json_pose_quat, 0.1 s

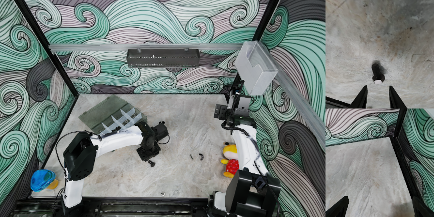R 400 -400 245, 76 -15 -64, -20 -98 0, 92. L 233 -8 69, 0 -1 -100, 55 -83 1, 32. Camera -109 -85 866, 64 1 -76, 1 -100 -1
{"right": {"position": [0.400, -0.400, 0.245], "rotation": [0.040, 0.900, -0.090, 0.425], "gripper": 0.092}, "left": {"position": [0.233, -0.008, 0.069], "rotation": [0.006, 0.958, 0.288, -0.003], "gripper": 0.032}}

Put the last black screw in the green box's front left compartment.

{"left": {"position": [0.229, -0.007, 0.060], "rotation": [0.000, 0.955, 0.295, -0.005], "gripper": 0.031}}
